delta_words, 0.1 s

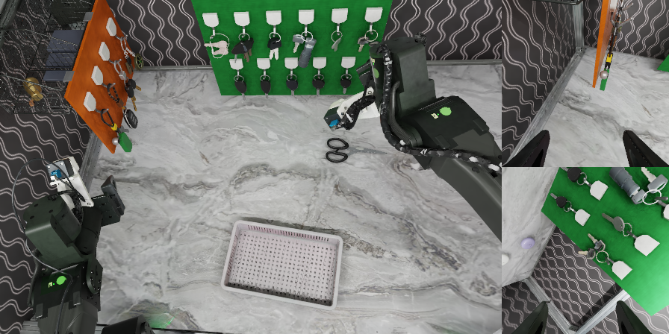R 170 573 462, 6 54 84, -48 -72 50, 61. L -380 651 308, -22 44 87, 97 0 24, 68. Camera 868, -10 89 45, 99 11 0

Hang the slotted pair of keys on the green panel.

R right 3 up 9 near 18 tipaway 1 L right 0 tipaway 0 close 1
